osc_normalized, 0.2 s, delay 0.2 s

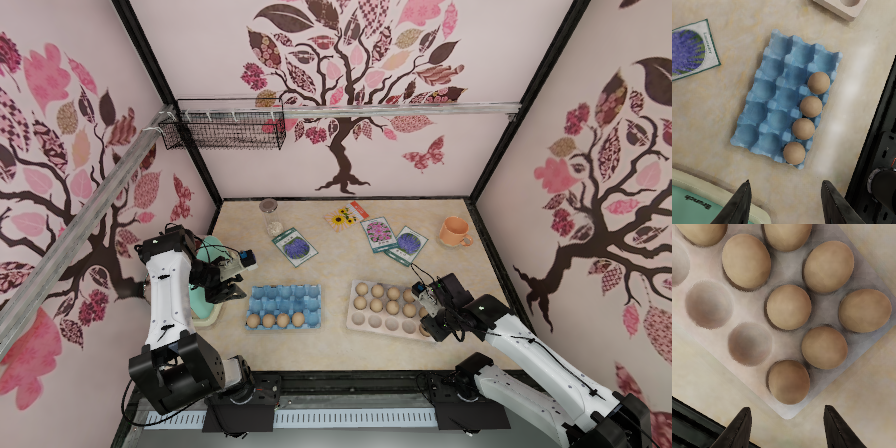R 152 -229 97, 27 12 -95, 59 -81 6, 49. L 209 307 219, 17 -44 -88, -93 -36 1, 50. Camera -131 43 888, 64 0 -77, -1 -100 -1

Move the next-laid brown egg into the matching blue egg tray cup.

[-0.002, -0.004, -0.008, -0.005, 0.009, -0.003, -0.05, 0.000, 0.000, 0.000, 0.000, 0.000, 0.000, -0.04]
